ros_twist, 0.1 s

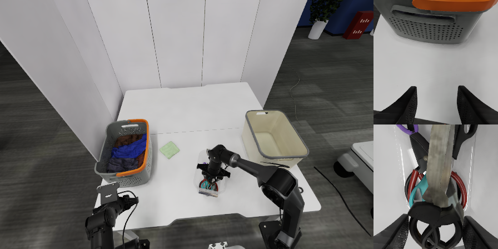R 292 -64 112, -4 6 -100, -38 -92 -4, 53. L 173 346 216, 56 11 -82, 18 -98 0, 41. Camera -94 70 936, 69 -3 -73, -7 -100 -3

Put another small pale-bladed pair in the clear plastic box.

right_twist: {linear: {x: -0.006, y: -0.007, z: -0.035}, angular: {x: -0.04, y: 0.07, z: 0.01}}
right_gripper: {position: 0.013}
left_twist: {linear: {x: 0.000, y: 0.000, z: 0.000}, angular: {x: 0.00, y: 0.00, z: 0.00}}
left_gripper: {position: 0.041}
